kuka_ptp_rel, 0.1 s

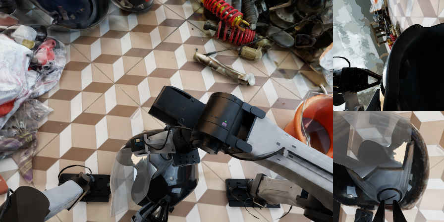R joints 62 93 100 -84 -18 -35, 103 2 243, -18 33 -92, 98 18 -13, 13. L joints -127 98 67 -87 -80 -11, -14 12 218, 84 -52 -15, 5 34 -94, 22. Camera 54 4 725, 32 2 -95, 3 -100 -1

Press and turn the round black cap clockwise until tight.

R: PTP_REL {A1 0.14, A2 -0.02, A3 -0.86, A4 0.89, A5 0.02, A6 0.15}
R: GRIP(12.6)
L: GRIP(17.6)
